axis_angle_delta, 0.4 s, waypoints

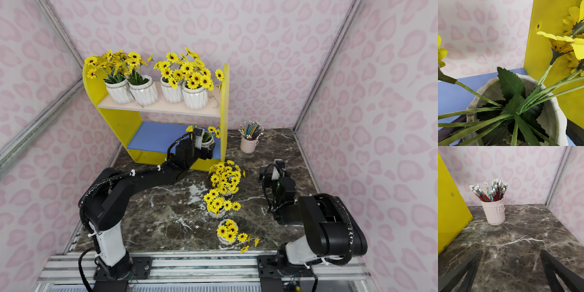R 374 -314 112, 97 -2 -25, -2 -100 -1, 94. L 489 7 186, 88 -40 -26, -41 -91 1, 93. Camera -44 -56 799, 64 -1 -77, -1 -100 0

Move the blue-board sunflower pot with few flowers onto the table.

right position: 0.0 0.0 0.0
left position: -0.3 -0.1 -0.1; rotation: 0.58 0.13 -0.80 1.8; gripper: 9.4
